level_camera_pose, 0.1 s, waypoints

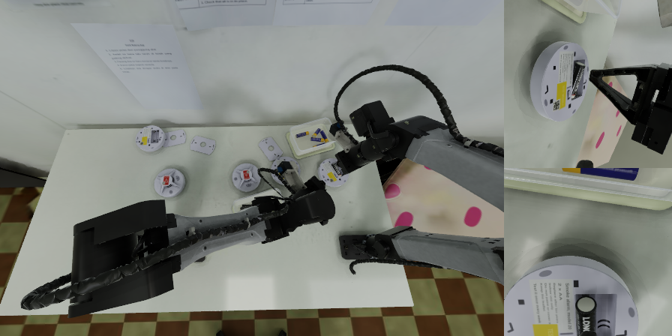R 295 556 213, -6 99 11, 90 1 44, 0. L 205 507 132, 68 48 56, 39 -88 28, 0. Camera 627, 1 94 34, 100 -1 0
R574639303494599511590501544000 L551627283568548556539412528000

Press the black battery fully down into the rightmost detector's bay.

R574642304493599512590501543000 L551627283568548556539413529000
